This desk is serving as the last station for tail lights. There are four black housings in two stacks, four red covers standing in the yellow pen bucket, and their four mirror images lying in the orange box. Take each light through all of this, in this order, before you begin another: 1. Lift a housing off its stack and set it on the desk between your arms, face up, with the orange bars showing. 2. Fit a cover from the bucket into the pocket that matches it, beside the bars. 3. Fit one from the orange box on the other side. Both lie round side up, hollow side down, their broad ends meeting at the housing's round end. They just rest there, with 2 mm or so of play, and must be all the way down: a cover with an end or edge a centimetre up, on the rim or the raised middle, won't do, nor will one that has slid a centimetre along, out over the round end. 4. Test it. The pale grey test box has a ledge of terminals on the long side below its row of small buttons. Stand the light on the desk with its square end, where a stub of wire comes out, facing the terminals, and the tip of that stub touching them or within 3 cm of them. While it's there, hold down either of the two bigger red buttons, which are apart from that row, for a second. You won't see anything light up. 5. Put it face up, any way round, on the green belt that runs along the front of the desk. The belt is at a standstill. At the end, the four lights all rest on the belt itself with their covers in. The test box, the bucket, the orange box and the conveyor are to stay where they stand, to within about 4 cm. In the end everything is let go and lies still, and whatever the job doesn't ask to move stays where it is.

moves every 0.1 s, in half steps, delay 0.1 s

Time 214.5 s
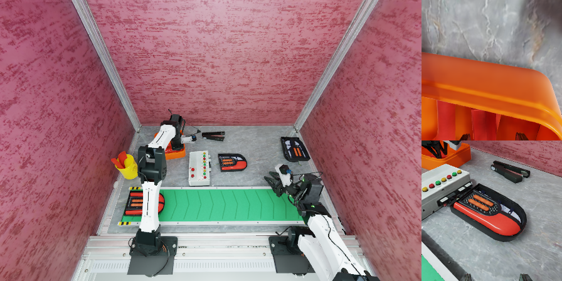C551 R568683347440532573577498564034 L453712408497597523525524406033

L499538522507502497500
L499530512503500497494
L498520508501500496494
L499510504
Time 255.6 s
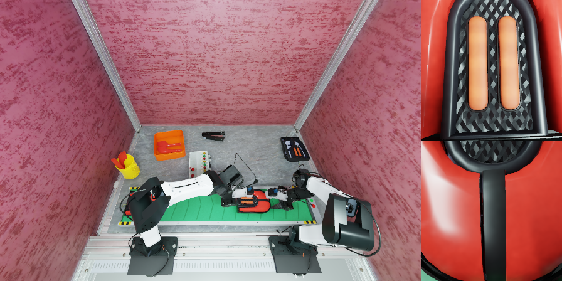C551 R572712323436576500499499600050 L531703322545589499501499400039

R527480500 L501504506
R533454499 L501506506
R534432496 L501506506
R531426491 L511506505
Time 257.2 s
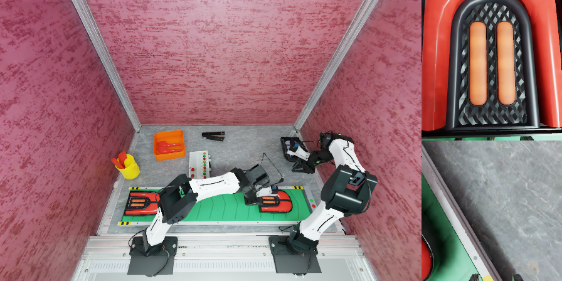C551 R606689359454588510555520581023 L559701323547588498498499400039

R628510575467580476500 L566516517
R628510577472582477500 L562514517
R629512579478586479500 L556518515
R625512579486588480500 L532522514503496505500
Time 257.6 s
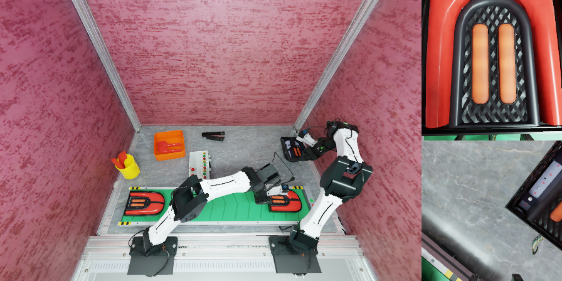C551 R623687376468593516582519554023 L570700324549587498498499400040

R623512578491590484500 L513526513503496505500
R608512566495580486500 L493522504503496507500
R596510555498572489500 L486516497501496506500
R572516525496550493500 L483498494501496506500
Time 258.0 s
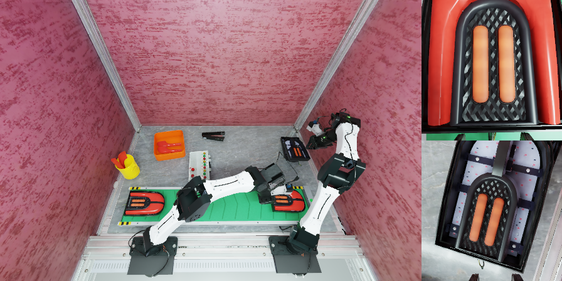C551 R636686391482595526597513519023 L573700324549587499498499400040

R554516504495534495500 L479482491503496507500
R545518494493520494500 L479462495503496505500
R543518494494514492500 L478444505503496503500
R543518494496510493500 L482444516504494501500
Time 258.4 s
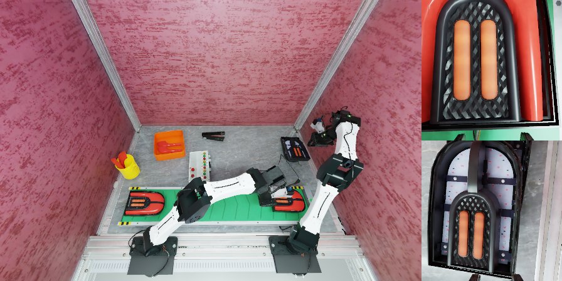C551 R639686394485595528599514505023 L572700321546589497498498400040

R543520494496510493500 L485454519506494499500
R536518494496508493500 L484472517504494501500
R525512498497504493500 L483484519503494503500
R511504505 L485486519504494501500
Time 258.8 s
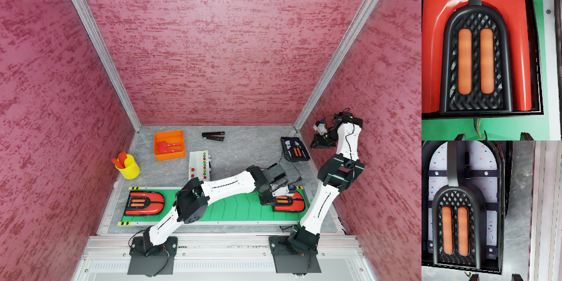C551 R643688392488596526599512501023 L572695321547588497498498400040

R503498507 L487486520506494501500
R501496506 L491486514504496499500
R499496506 L493488513
R498498501 L493494511
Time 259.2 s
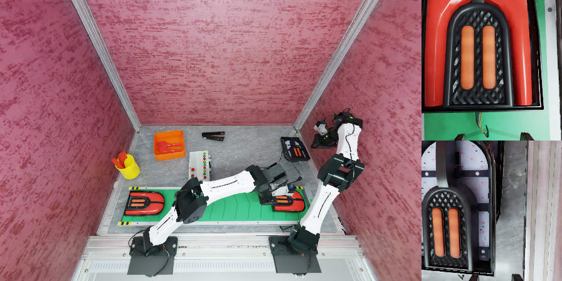C551 R645689393490596526599510500023 L571693321547588499499499400040

L494502509
L497508505
L498510500
L499510498
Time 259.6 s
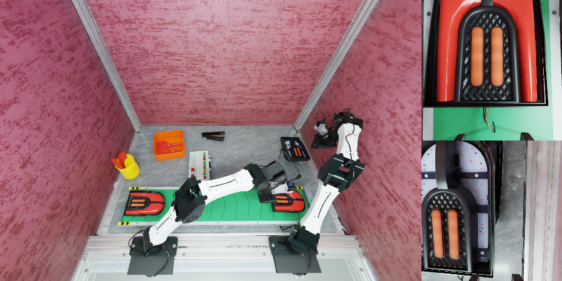C551 R645689393490596526599510500023 L570692323547588500500500400040

L499508498
L499508498
L499506498
L500506498
R498496500
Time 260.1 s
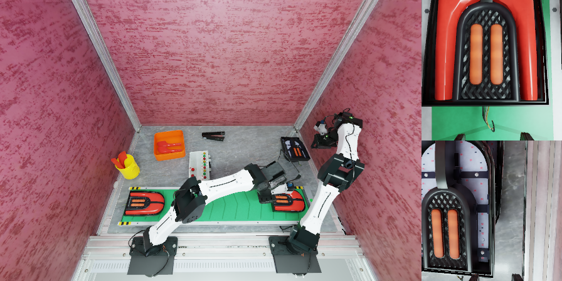C551 R645689393490596526599510500023 L570693322547588500500500400040

R498496500
R498496500
R498496500
R498494500
R500494502
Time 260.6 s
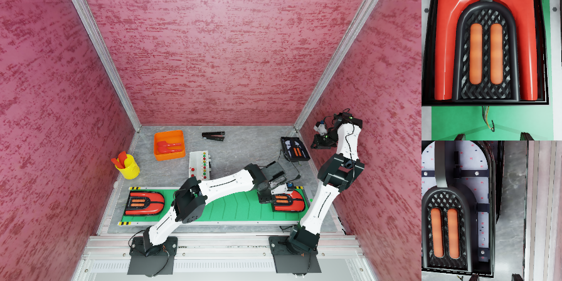C551 R645690393490596526599510500023 L570693322547588500500500400040

R500494500
R500494500
R500494500 L477496509500494502495
R498494501 L452490522497486505495
R498494501 L413480537496476507500
R500494502 L387460552495466505500
R500494500 L369450558497460503500
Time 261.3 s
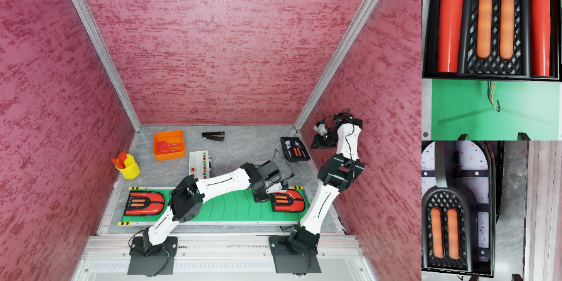C551 R645690393490596526599510500023 L559694326542591500508497400036

R500494500 L366450557497458503500
R500494500 L363462548497458503500
R500494500 L363474542495458505500
R500494500 L357484539495456505500
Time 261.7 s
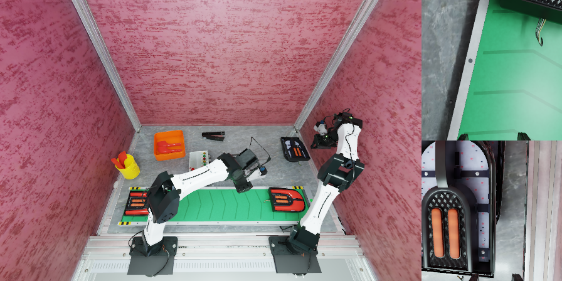C551 R645689393490596526599510500023 L538687335541591508529495404036

R498496500 L358484537497456503500
L355486532498454501500
L357486530498454500500
L358490528500450498500
